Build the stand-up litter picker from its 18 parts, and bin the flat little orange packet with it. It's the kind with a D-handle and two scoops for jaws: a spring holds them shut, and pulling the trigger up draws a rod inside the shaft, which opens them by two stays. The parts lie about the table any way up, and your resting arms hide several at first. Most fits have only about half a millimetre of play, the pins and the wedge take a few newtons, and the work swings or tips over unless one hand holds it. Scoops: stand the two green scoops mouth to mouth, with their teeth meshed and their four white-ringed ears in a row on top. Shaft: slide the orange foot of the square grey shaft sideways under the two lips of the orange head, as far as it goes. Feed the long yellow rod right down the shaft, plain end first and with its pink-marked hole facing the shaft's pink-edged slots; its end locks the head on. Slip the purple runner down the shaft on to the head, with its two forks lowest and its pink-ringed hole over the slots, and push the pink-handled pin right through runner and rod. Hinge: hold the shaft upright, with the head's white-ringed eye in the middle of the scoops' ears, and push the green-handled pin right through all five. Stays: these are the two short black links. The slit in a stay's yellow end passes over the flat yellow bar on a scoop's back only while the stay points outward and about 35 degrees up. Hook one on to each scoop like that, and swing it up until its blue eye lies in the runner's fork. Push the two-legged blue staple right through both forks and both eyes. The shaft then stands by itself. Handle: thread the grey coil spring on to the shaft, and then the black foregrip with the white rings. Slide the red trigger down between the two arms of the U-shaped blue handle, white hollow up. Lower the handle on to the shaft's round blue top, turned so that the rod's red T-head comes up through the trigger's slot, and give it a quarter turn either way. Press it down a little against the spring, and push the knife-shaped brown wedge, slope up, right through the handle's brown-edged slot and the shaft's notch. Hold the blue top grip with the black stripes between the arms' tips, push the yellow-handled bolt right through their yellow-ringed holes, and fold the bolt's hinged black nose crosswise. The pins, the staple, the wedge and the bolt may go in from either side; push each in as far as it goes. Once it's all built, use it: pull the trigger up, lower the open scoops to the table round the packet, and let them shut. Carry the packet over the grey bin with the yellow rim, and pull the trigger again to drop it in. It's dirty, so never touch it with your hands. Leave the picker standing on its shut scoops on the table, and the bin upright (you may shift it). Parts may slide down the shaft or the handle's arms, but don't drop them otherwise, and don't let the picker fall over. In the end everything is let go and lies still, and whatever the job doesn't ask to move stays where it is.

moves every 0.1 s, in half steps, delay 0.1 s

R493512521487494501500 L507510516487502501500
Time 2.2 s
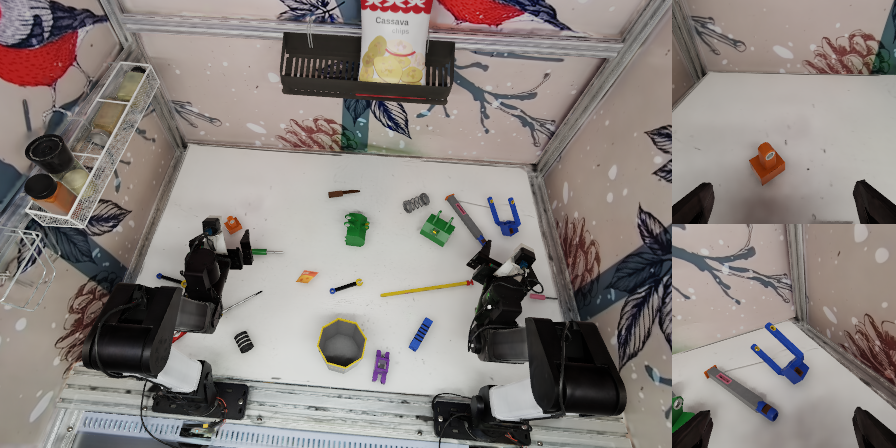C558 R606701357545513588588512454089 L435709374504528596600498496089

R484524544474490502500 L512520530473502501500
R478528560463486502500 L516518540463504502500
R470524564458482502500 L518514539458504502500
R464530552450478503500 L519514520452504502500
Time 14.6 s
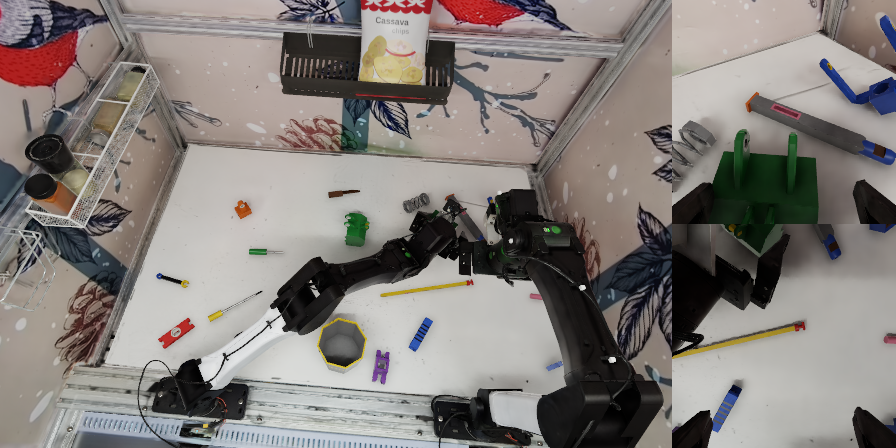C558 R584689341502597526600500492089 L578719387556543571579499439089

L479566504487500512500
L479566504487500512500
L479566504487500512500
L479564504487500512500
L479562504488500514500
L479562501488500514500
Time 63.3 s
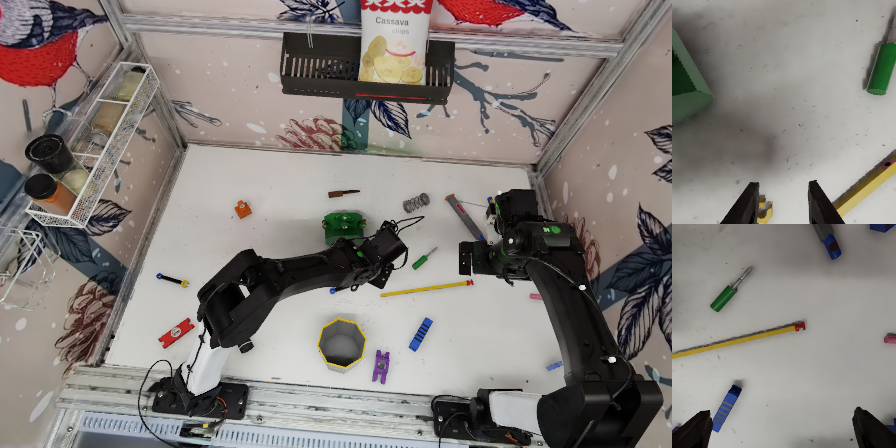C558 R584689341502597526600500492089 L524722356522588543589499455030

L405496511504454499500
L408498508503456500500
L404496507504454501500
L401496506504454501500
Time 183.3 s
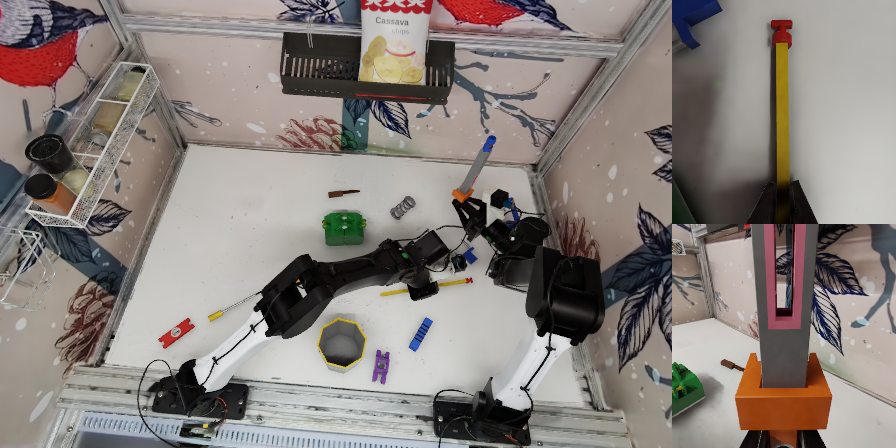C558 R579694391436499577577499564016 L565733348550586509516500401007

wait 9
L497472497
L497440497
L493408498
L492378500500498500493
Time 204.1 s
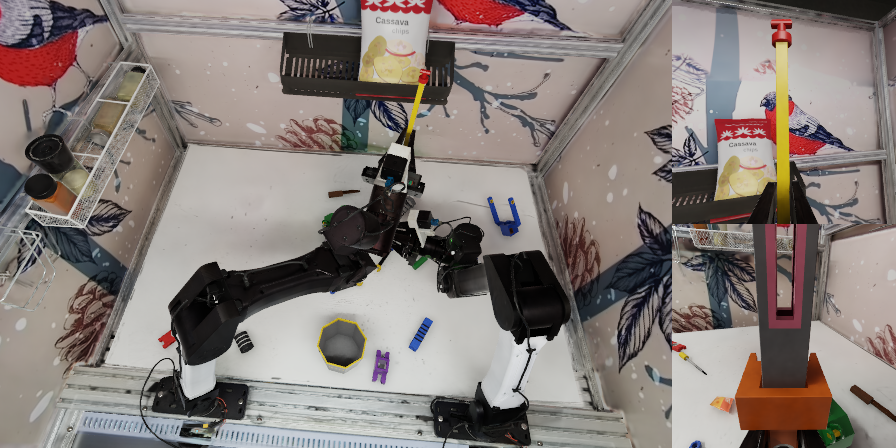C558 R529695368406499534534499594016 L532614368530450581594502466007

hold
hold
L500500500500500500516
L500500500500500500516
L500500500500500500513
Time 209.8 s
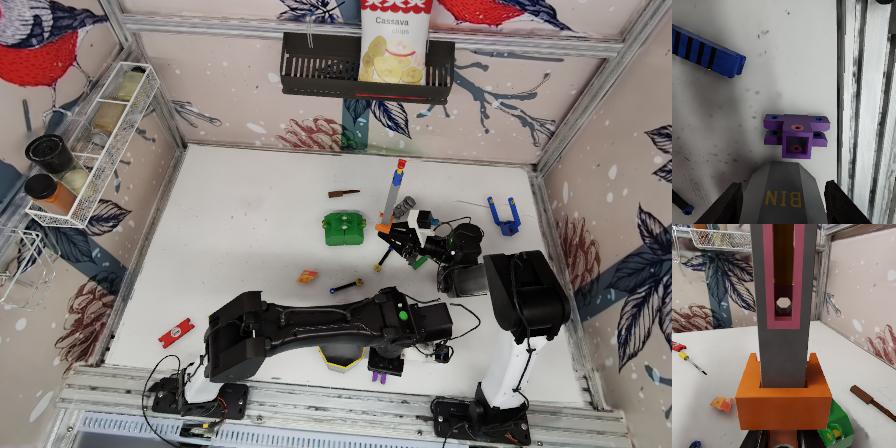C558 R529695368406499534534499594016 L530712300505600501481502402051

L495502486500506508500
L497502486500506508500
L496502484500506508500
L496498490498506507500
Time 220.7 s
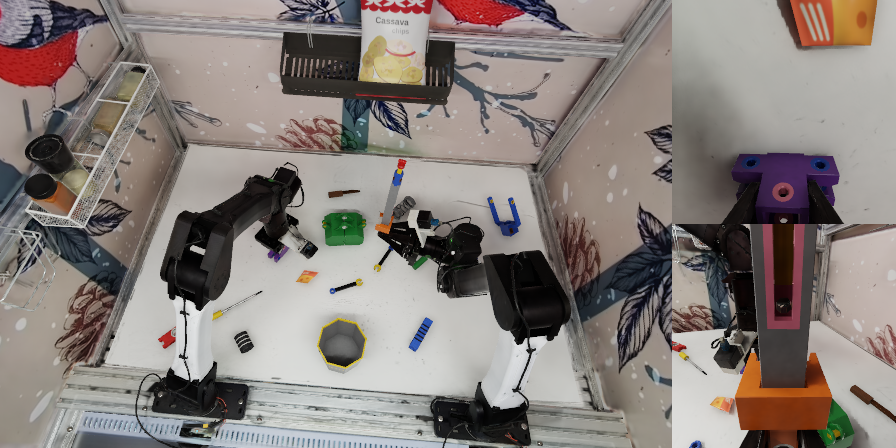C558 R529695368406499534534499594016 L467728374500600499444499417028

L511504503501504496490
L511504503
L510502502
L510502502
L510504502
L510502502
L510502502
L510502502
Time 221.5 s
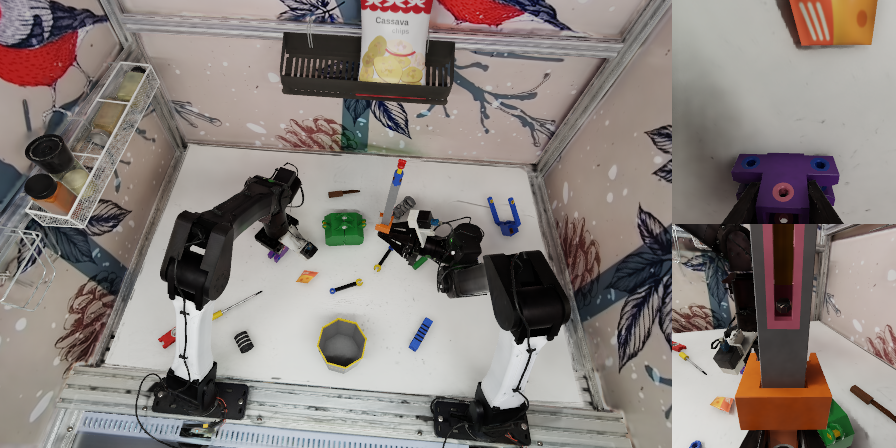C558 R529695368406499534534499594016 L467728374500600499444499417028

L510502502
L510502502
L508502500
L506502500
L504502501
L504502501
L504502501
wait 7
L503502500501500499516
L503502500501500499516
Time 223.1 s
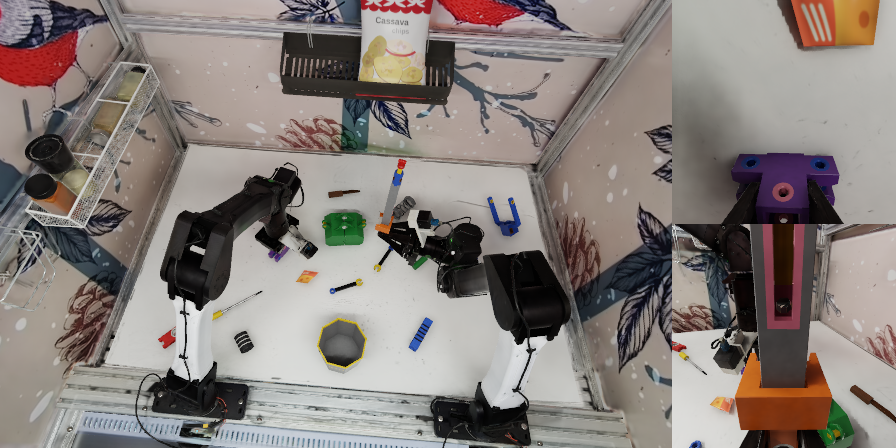C558 R529695368406499534534499594016 L467728374501600500443500418029

L501502501501500499515
L496500496
L493500493
L495500491
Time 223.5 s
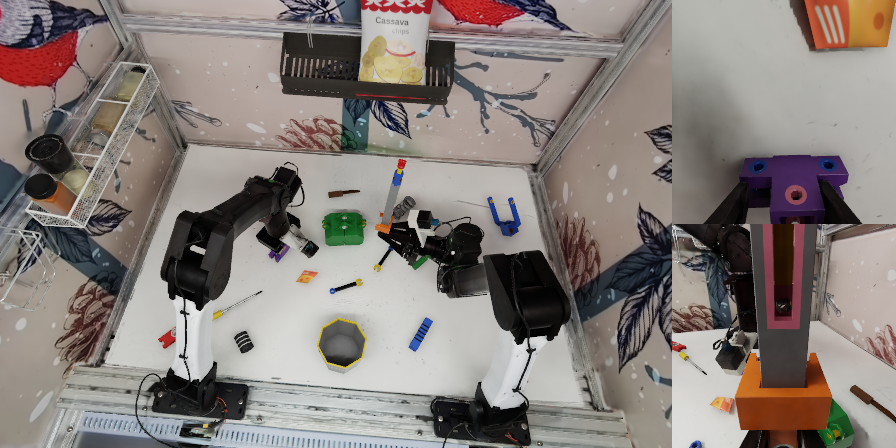C558 R529695368406499534534499594016 L468728376502600501443502418043

L493500493
L495500491
L493500493
L495500491
L493500493
L495500491
L493500493
L495500491
L493500493
L495500491
L493500493
L495500491
L493500493
L495500491
L493484490
L492470489496500504500
L490444487496496501500
L492420489499494499500
L491422479504482493510
L491432470510470485510
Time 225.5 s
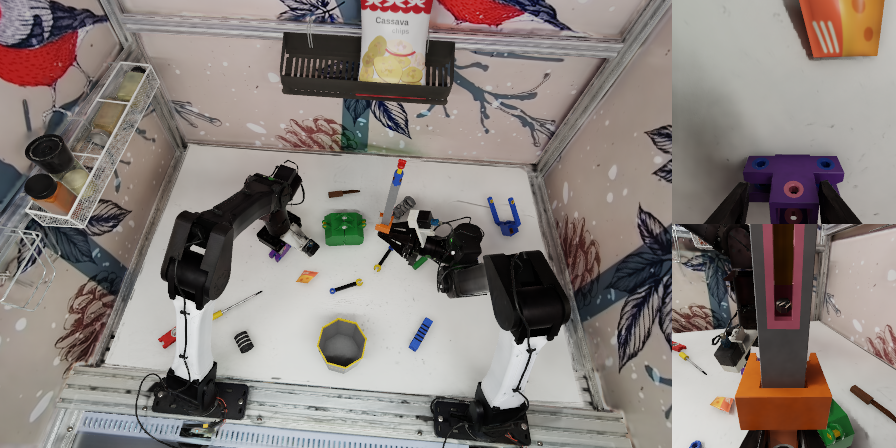C558 R529695368406499534534499594016 L470726375506600499444502417048

L485442462513460479506
L485448467517454475500
L488454479522450474500
L492460483523450472500
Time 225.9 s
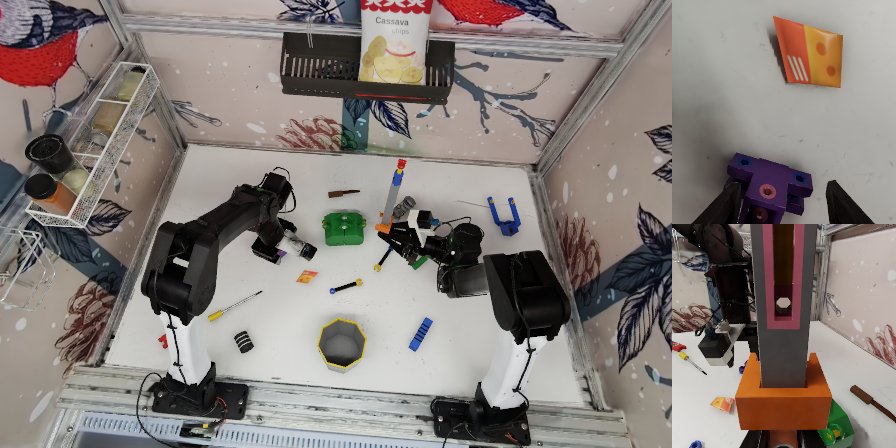C558 R529695368406499534534499594016 L468725366516599503460509409053

L495460486523448472500
L495462489523448469500
L493462490523448469500
L493464490523446469500
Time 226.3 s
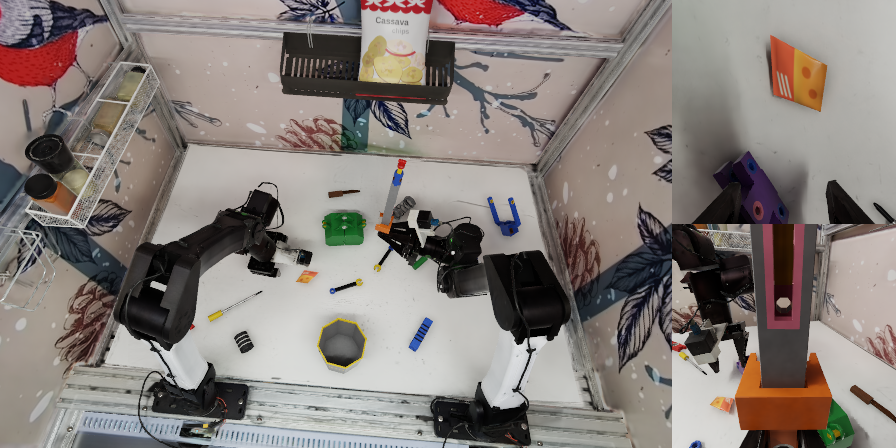C558 R529695368406499534534499594016 L467726359528595512483518403053

L494462494523446469500
L496460499525446468500
L496458504525446468500
L493460510526446467500
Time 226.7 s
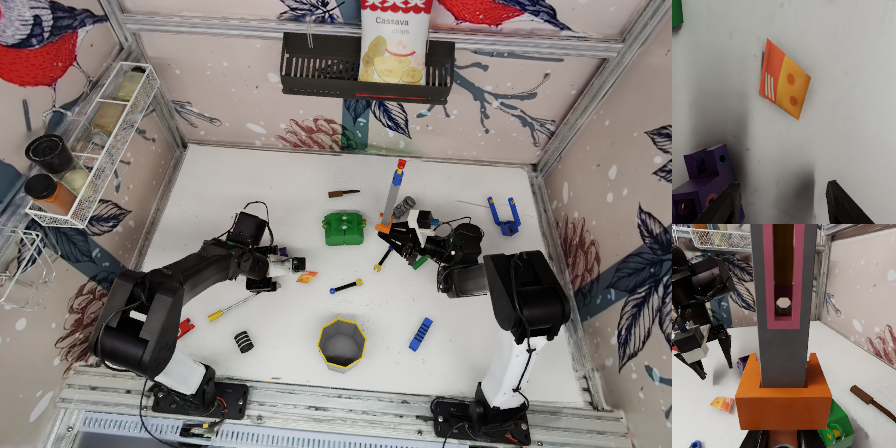C558 R529695368406499534534499594016 L466727352537590524508523403053

L491458522523448464500
L489456532522448462500
L488452545521450461500
L488450551519452459500
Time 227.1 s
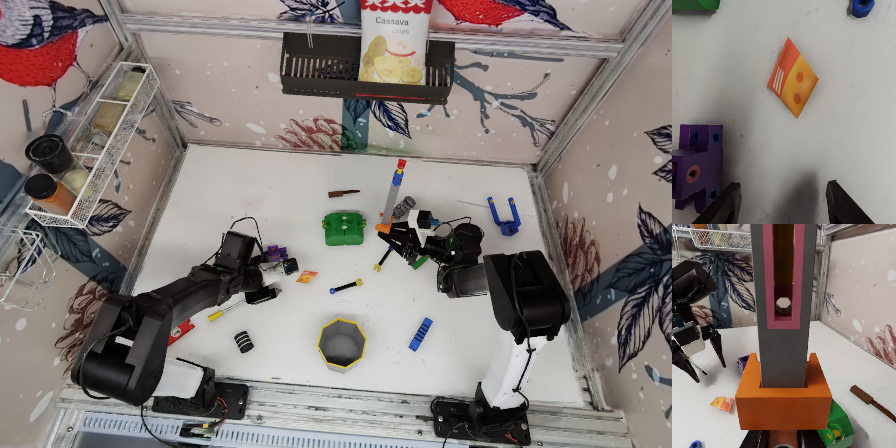C558 R529695368406499534534499594016 L465728350543583536533523408053

L488448554521452458500
L486448555521454458500
L485448553521454458500
L483446558521454458500
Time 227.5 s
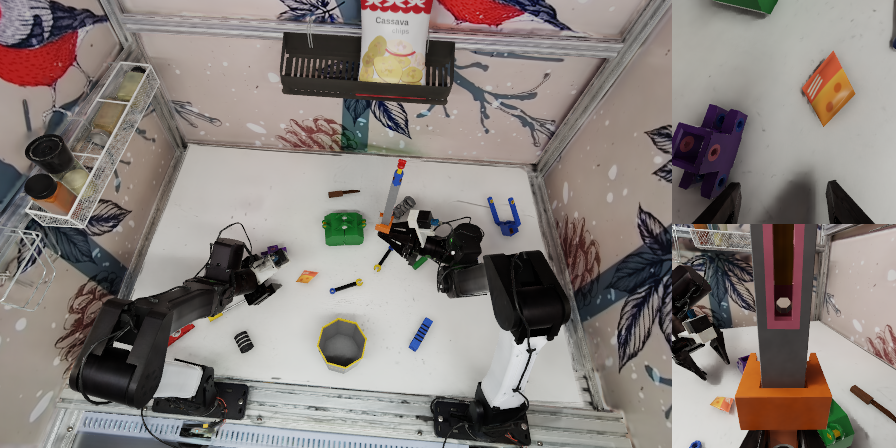C558 R529695368406499534534499594016 L463727353549573547555516418053

L488448551519466468500
L488450548519468471500
L485454545518468472500
L484458541516468473500
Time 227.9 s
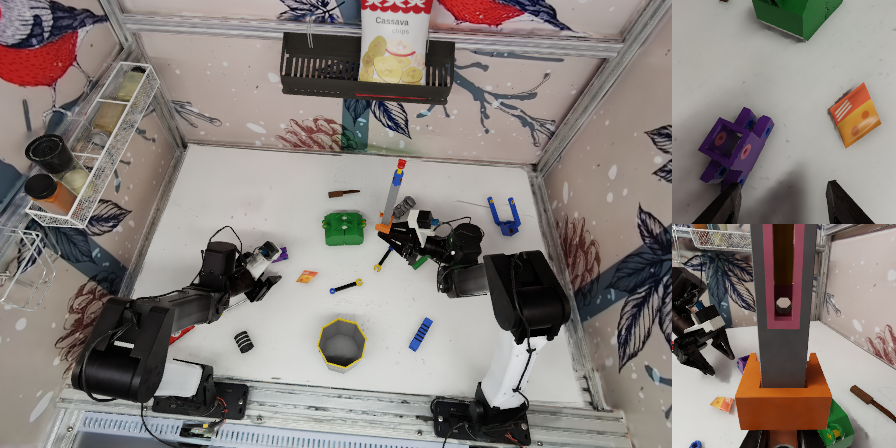C558 R529695368406499534534499594016 L462725357553564556567509427053

L481458541515466472500
L479454545516466471500
L479454545516466473500
L484456541516474482500
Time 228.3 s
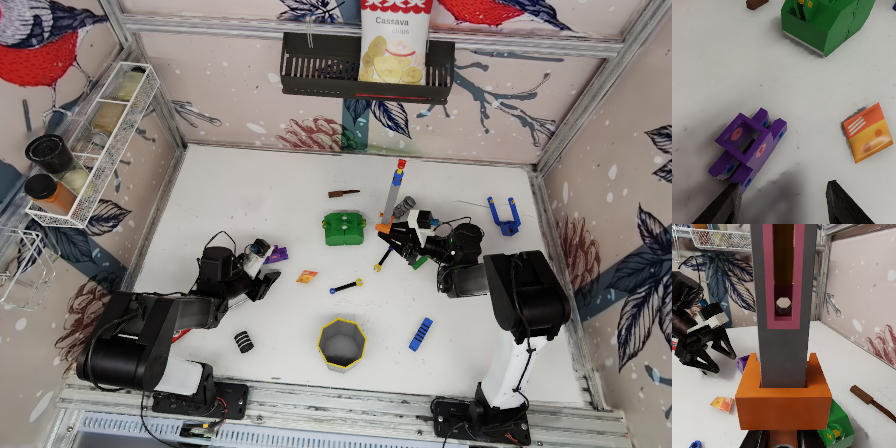C558 R529695368406499534534499594016 L460726359553558562577499436053

L487456535517480489500
L487458532516484493500
L484464527514486497500
L484468524513488499500
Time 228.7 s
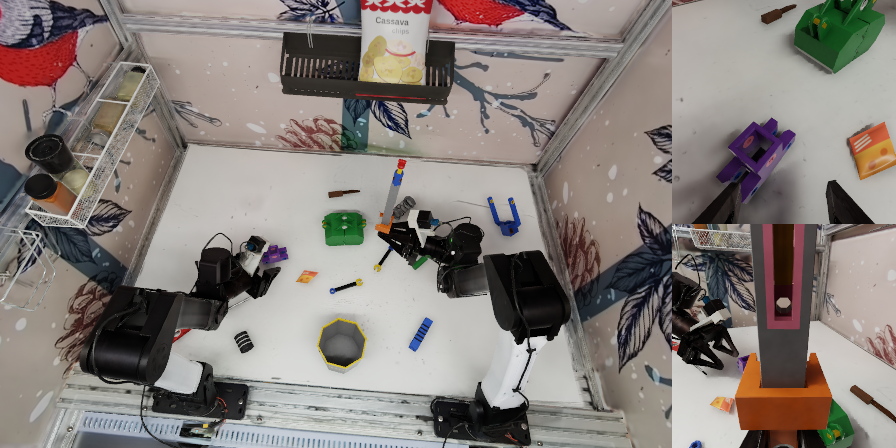C558 R529695368406499534534499594016 L461724360553554565579497438053

L484470524511488500500
L484474521510488502500
L488476517510492502500
L493480513507494502500
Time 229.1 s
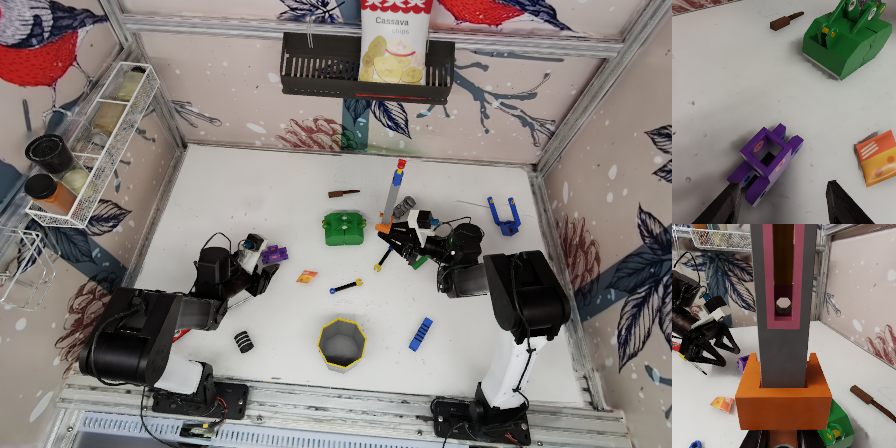C558 R529695368406499534534499594016 L459722362551551569581499442053

L496490507
L499496504
hold
hold
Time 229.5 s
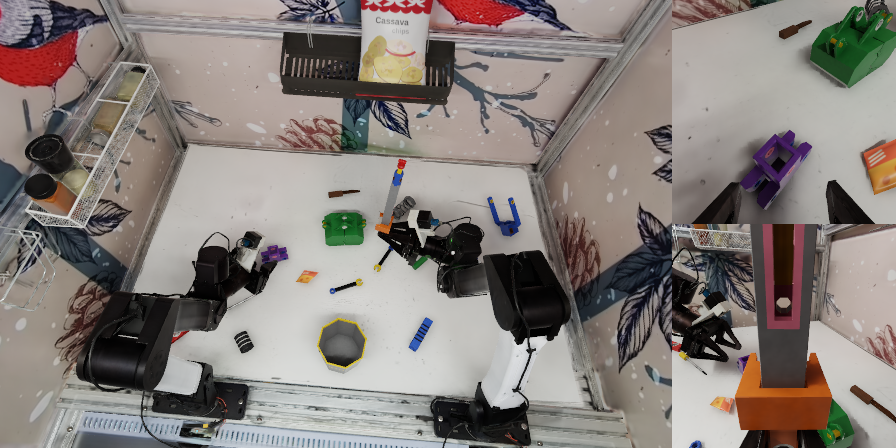C558 R529695368406499534534499594016 L458721363549550571582500443053

hold
L496500504500516500500
L489500505499532501500
L486506505497546503500
L494518494496558504500
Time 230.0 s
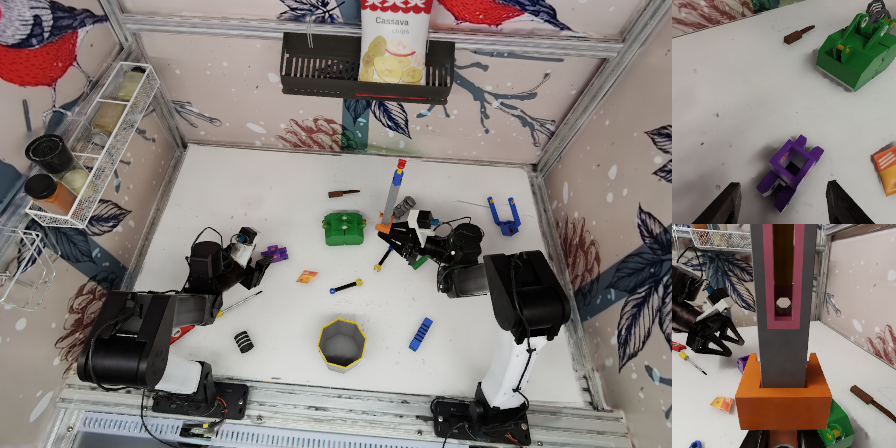C558 R529695368406499534534499594016 L454718367552549570579502439053

L503526480491566503500
L503526472490568501500
L505520468492566497500
L506518463492562494500
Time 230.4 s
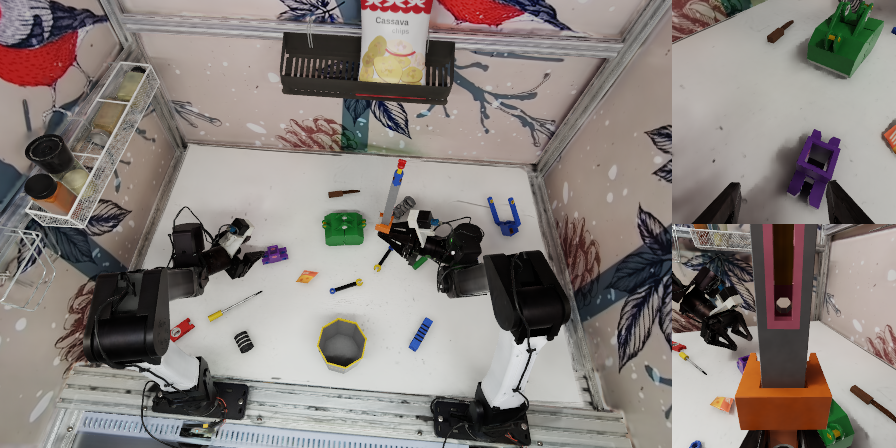C558 R529695368406499534534499594016 L450718371566551555561505421053

L514520456490548493500
L515518455489544491500
L512512458490542490500
L508510468490536490500
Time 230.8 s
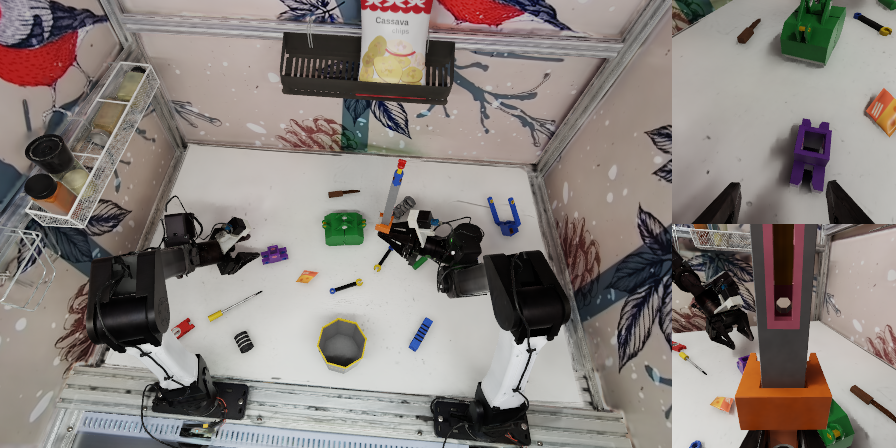C558 R529695368406499534534499594016 L449720370575553540544505410053

L504508466489536488500
L506508461486538488500
L509508461486530488500
L515506458488520487500
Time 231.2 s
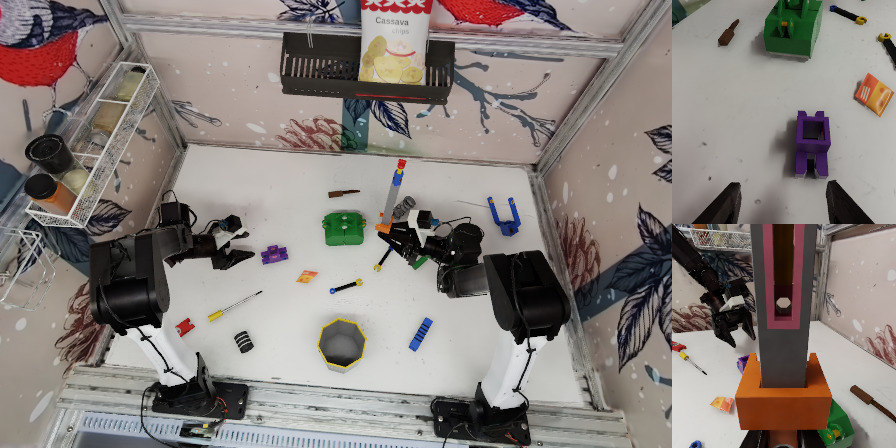C558 R529695368406499534534499594016 L447720372579554529530507405053

L519504457486512486500
L519502465486508486500
L516502471488506487500
L515502475489504486500
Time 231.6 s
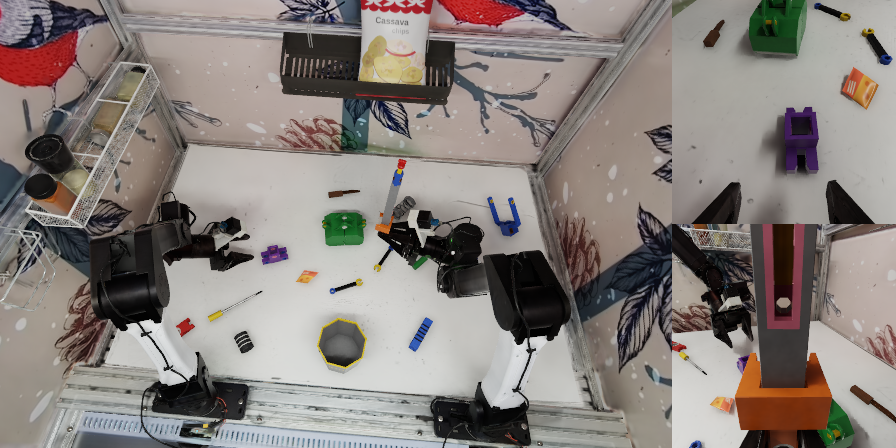C558 R529695368406499534534499594016 L447720369581554525526505404053

L512502480490504487500
L509502486492502491500
L504502493494500494500
hold
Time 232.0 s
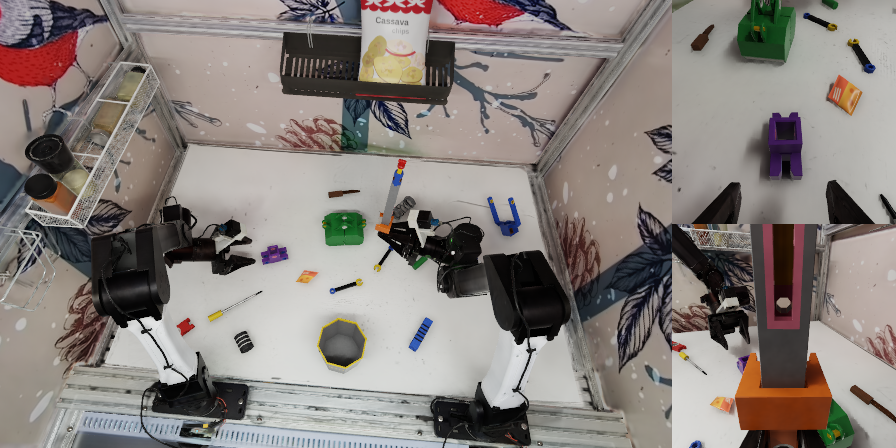C558 R529695368406499534534499594016 L449720367584550521525500403053

hold
hold
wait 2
L510520504
L521536507
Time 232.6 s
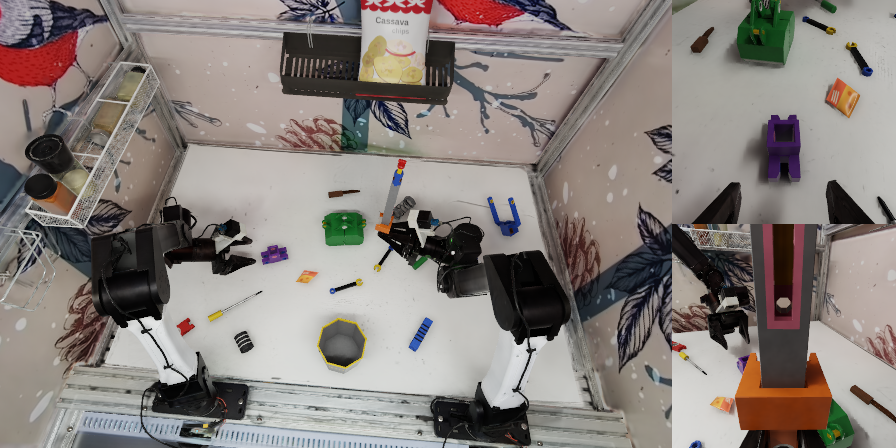C558 R529695368406499534534499594016 L449720367584550522525500403053

L521534505
L527536505
L528532509
L528534509
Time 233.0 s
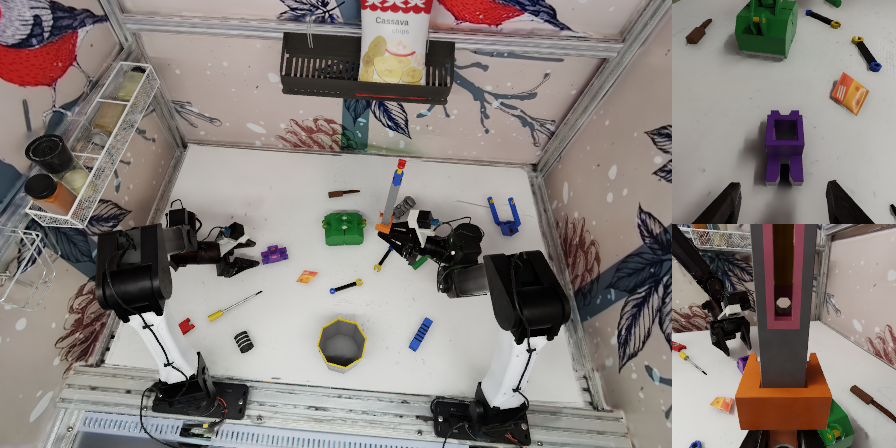C558 R529695368406499534534499594016 L452726368584549522526499403053

L521528507
L517522509
L514518509504500504500
L515520505
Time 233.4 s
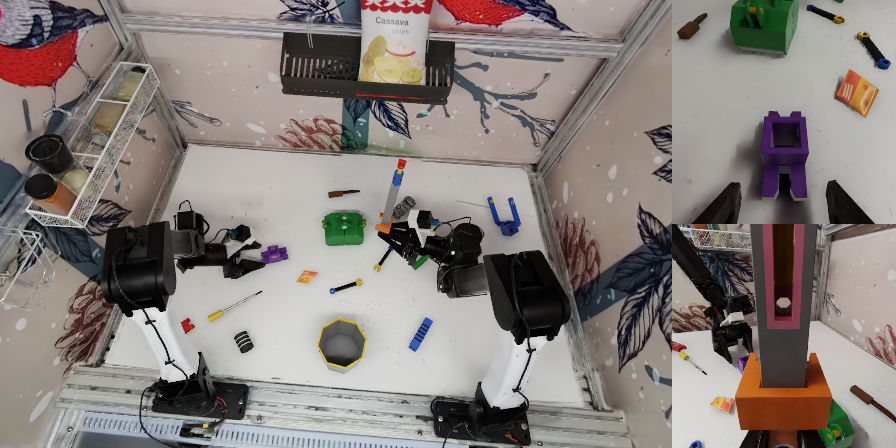C558 R529695368406499534534499594016 L454729368584549522526499403053

L517524503
L516524502
L516524502
L513518502
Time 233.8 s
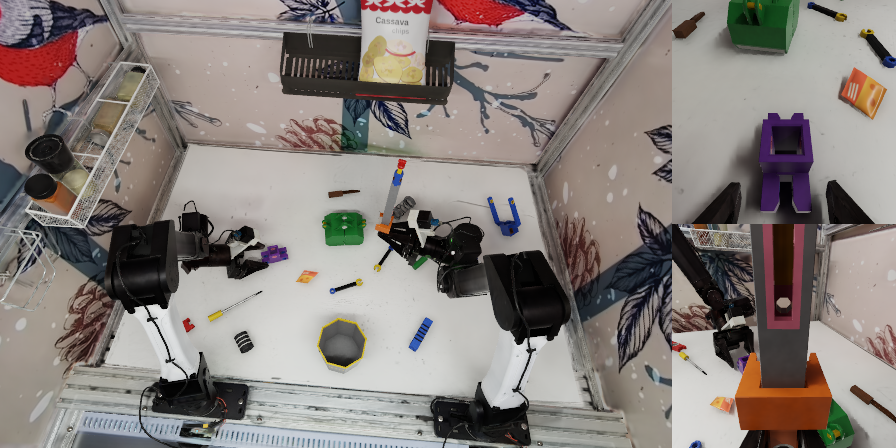C558 R529695368406499534534499594016 L456731369585548522526499403053

L507514502
L504510501
L504510499
L504510499
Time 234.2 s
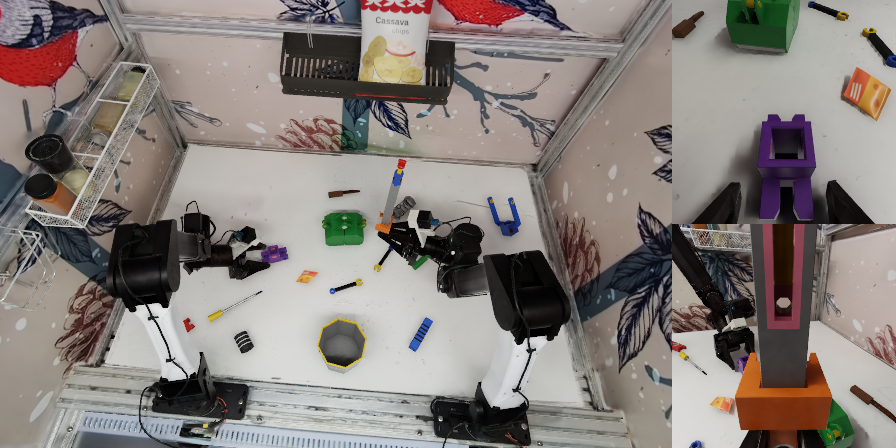C558 R529695368406499534534499594016 L457732369585548522526499403053

L504512499
L504510499
L501508499
L500504500
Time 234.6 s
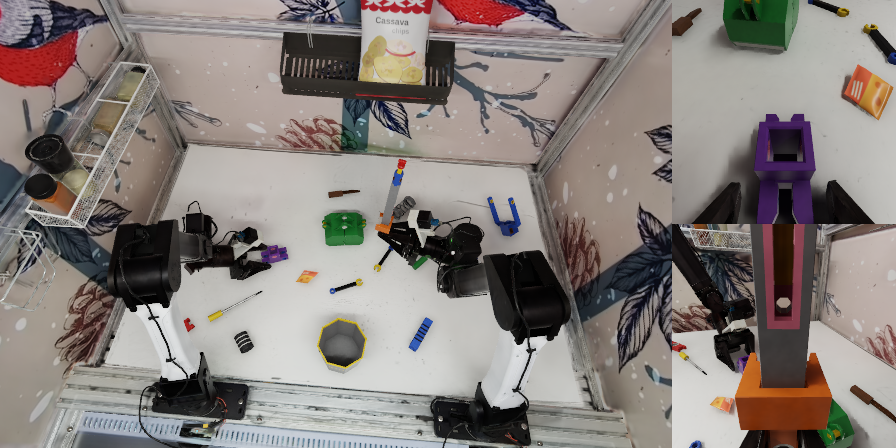C558 R529695368406499534534499594016 L457733369584550522526500403053

hold
hold
hold
hold
L500500500500500500460
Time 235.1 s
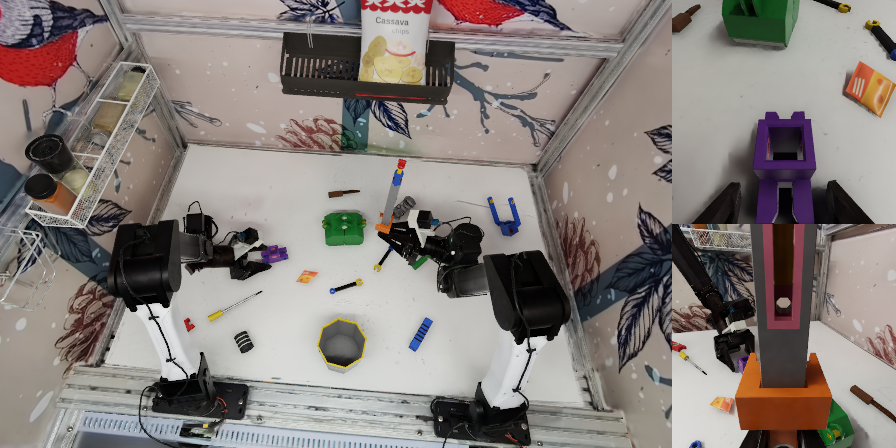C558 R529695368406499534534499594016 L457733369584550522526500403053

L500500500500500500460
L501500499500500500465
L501500499500500500471
L500500500500500500471
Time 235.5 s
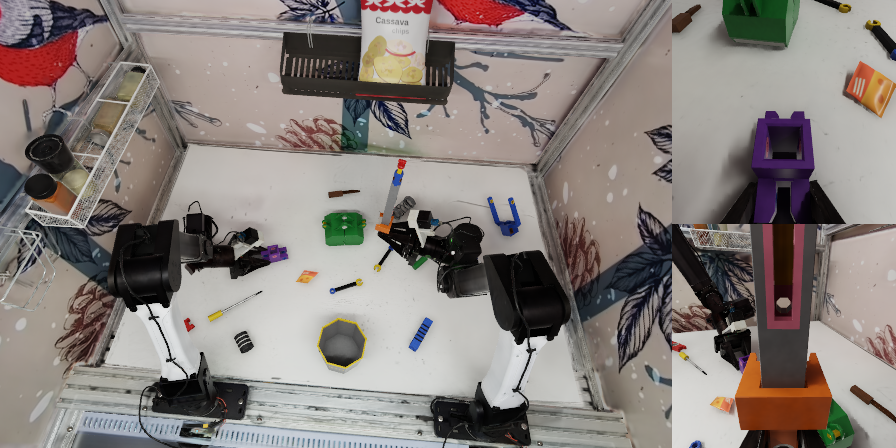C558 R529695368406499534534499594016 L457733369583550522526500403030

L500500500500500500471
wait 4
R484510512
R468520525
R448530539
R441540545
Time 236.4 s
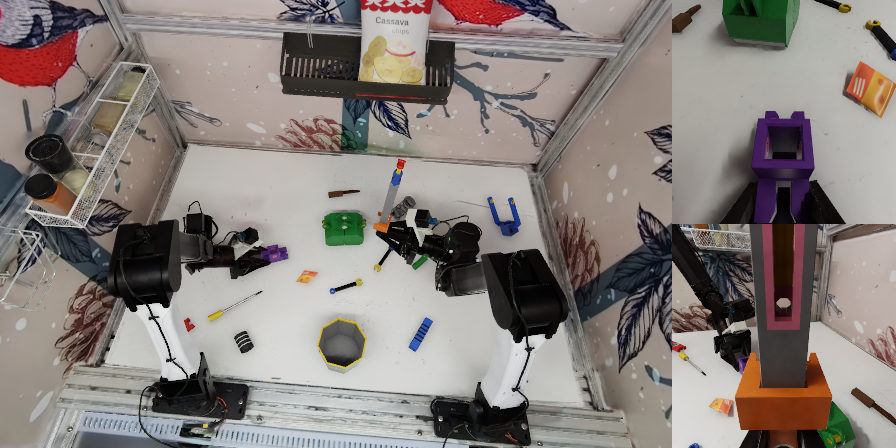C558 R526696370405499533533499595016 L457733369583550522526500403030

R447540543
R462532536500506500490
R471526533500506500490
R475524529500506500490
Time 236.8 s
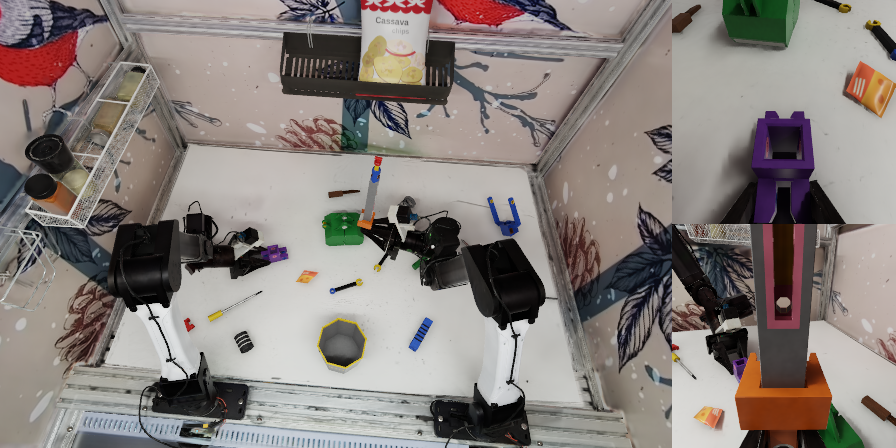C558 R519701375405499532532499595016 L457733369583550522526500403030

R475522526
R477522522
R480522519
R481522518
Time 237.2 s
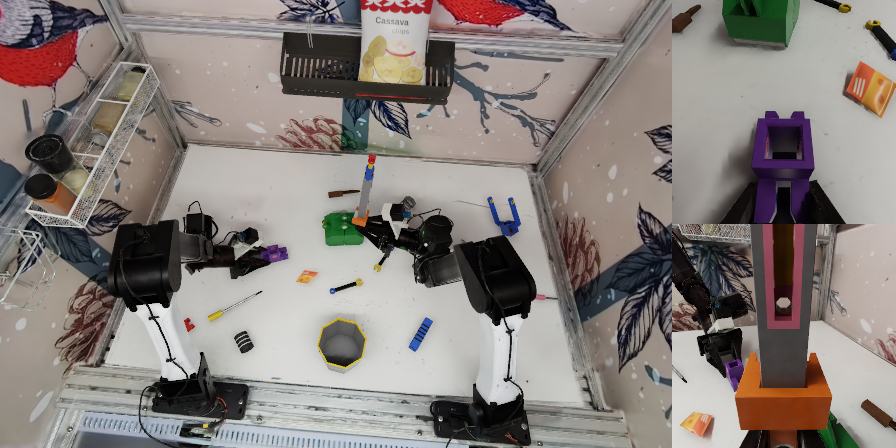C558 R516702377405498533533499595016 L457733369583550522526500403030

R481522518
R481522518
R484520515
R490520513
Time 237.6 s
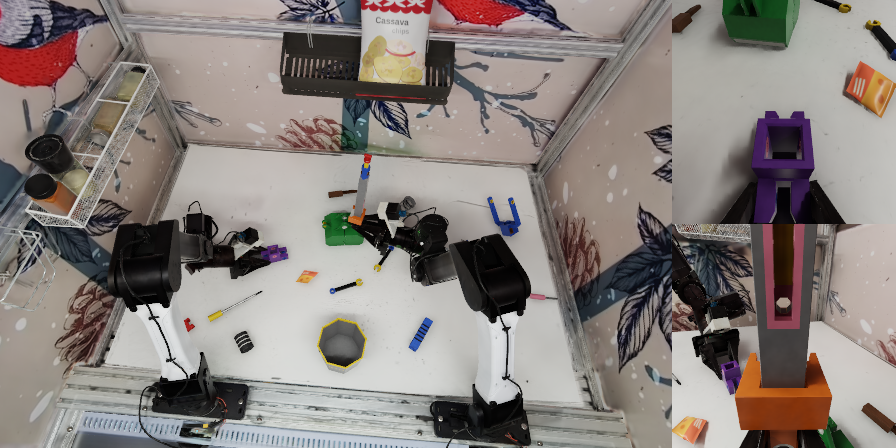C558 R514703379406498533533498594016 L457733369583550522526500403030

R493520510
R494518508
R494518508
R494518508
R494516506
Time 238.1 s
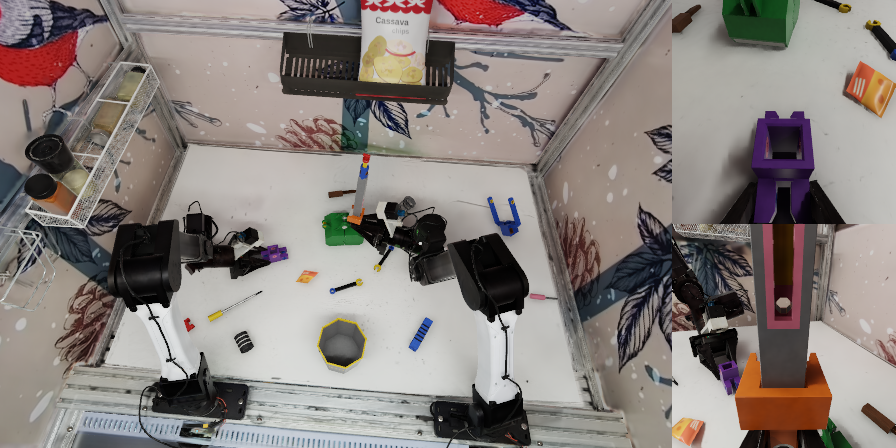C558 R513704380406498534534499594016 L457733369583550522526500403030

R496510504
hold
hold
hold
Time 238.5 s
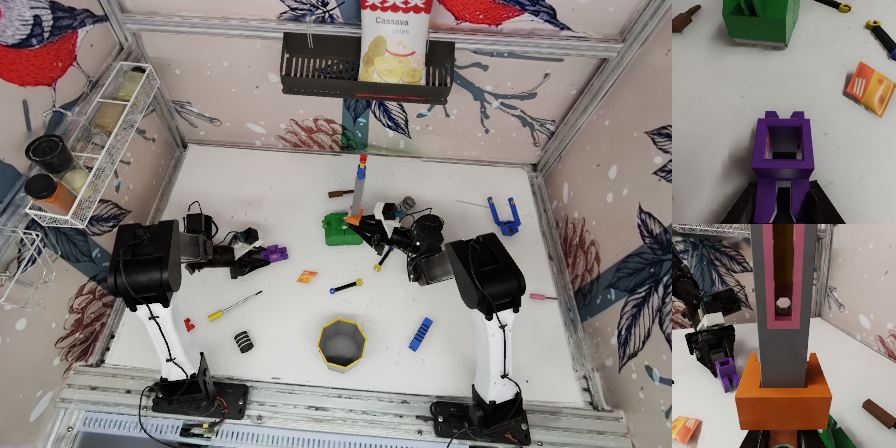C558 R513705380406499534534499594016 L457733369583550522526500403030

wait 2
L499474499
L499450499
L511406503501492501490
L524364510506486503490
L539340515507476504490
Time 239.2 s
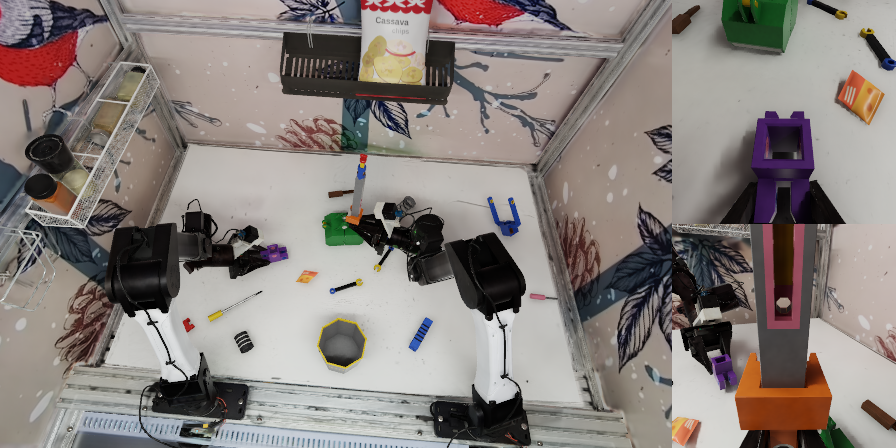C558 R513705380406499534534499594016 L459724368582552524528499404030

L548344515501466504490
L549356514494458503490
L549362519493452504490
L545358526496448504490
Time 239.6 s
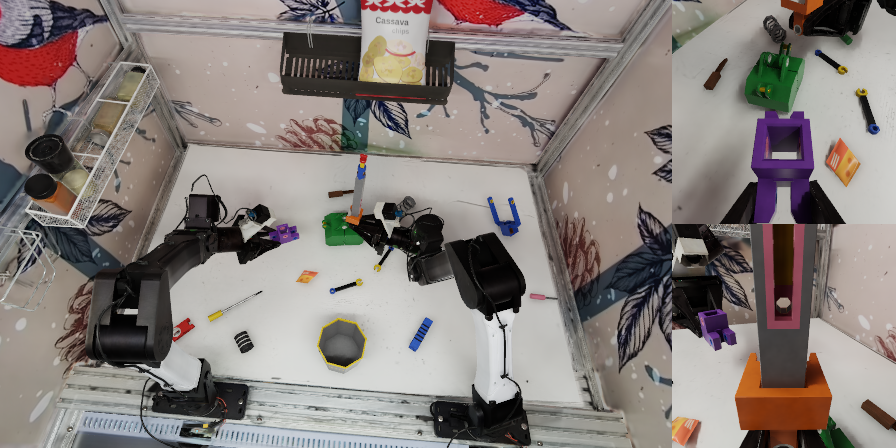C558 R513705380406499534534499594016 L469702368577554534540502408030

L543348533500446506490
L540338536503444506490
L536336535503442506490
L532340530501440504490
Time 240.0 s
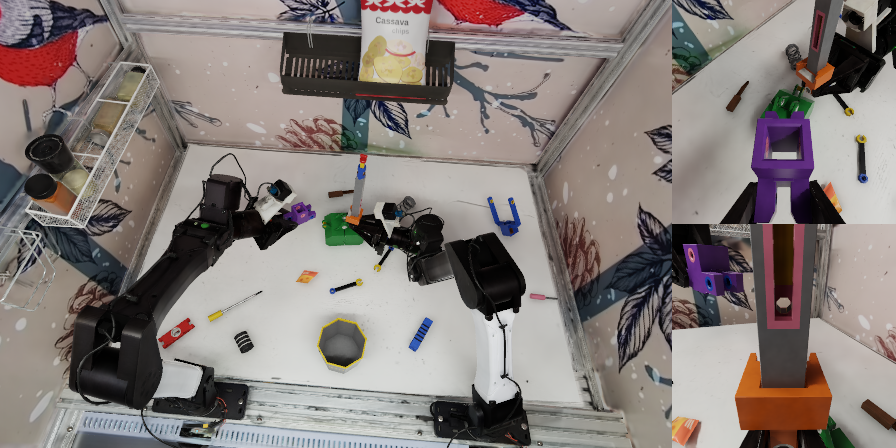C558 R513705380406499534534499594016 L480681370566558547556503417030

L528342526501440507490
L522346523501440507490
L521356524501440507490
L514382523498444507490
